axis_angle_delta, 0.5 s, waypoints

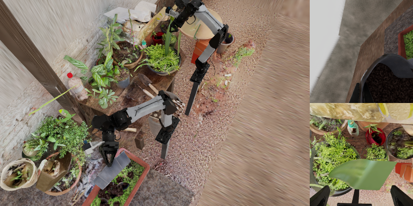R 273 -307 314, 47 3 -88, 2 -100 -2, 95. L 97 685 408, -58 81 -10, 43 20 -88, 7. Camera -176 762 1361, 23 -41 -88, -87 -49 0

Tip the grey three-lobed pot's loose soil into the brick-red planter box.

right position: 0.0 0.0 0.0
left position: 0.7 -6.8 -2.6; rotation: -0.61 -0.79 -0.08 22.8; gripper: 0.0
